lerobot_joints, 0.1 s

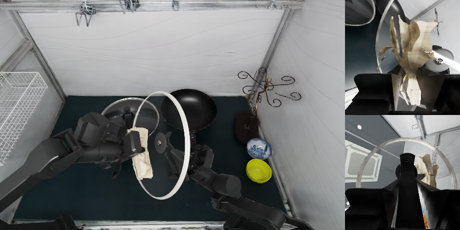R joints 41 60 14 85 -23 109, 165 -70 357, 29 77 57, 18 54 -82, 26. L joints -50 68 82 -53 10 -58, 184 31 338, 35 -71 -62, -10 -68 72, 20. Camera -136 -66 890, 65 -2 -76, -2 -100 0
{"right_j1.pos": 41.0, "right_j2.pos": 59.8, "right_j3.pos": 13.7, "right_j4.pos": 84.7, "right_j5.pos": -23.0, "right_j6.pos": 108.7, "right_grip.pos": 31, "left_j1.pos": -50.4, "left_j2.pos": 67.9, "left_j3.pos": 82.0, "left_j4.pos": -53.1, "left_j5.pos": 10.5, "left_j6.pos": -58.3, "left_grip.pos": 23}

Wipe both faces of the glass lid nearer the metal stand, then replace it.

{"right_j1.pos": 41.1, "right_j2.pos": 59.7, "right_j3.pos": 13.7, "right_j4.pos": 84.8, "right_j5.pos": -22.9, "right_j6.pos": 108.6, "right_grip.pos": 0, "left_j1.pos": -51.7, "left_j2.pos": 69.2, "left_j3.pos": 84.1, "left_j4.pos": -53.5, "left_j5.pos": 9.7, "left_j6.pos": -58.9, "left_grip.pos": 0}
